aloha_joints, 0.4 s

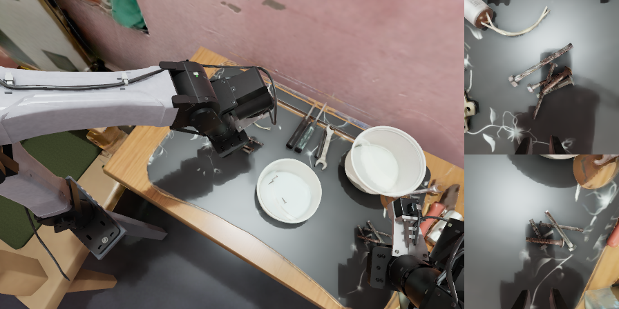R joints 11 91 65 -44 0 -22, 344 -234 91, 32 8 -94, 53 -84 11, 18. L joints -29 102 77 -50 -6 -8, 347 146 83, 27 -2 -96, -33 -94 -8, 16. Camera 165 -11 619, 27 22 -94, 64 -77 0
[-0.503, 1.773, 1.345, -0.876, -0.102, -0.139, 0.17, 0.194, 1.584, 1.138, -0.775, -0.003, -0.379, 0.20]

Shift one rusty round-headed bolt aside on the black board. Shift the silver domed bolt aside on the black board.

[-0.439, 1.898, 1.437, -0.907, 0.011, 0.188, 0.18, 0.165, 1.678, 1.246, -0.819, -0.109, -0.816, 0.20]
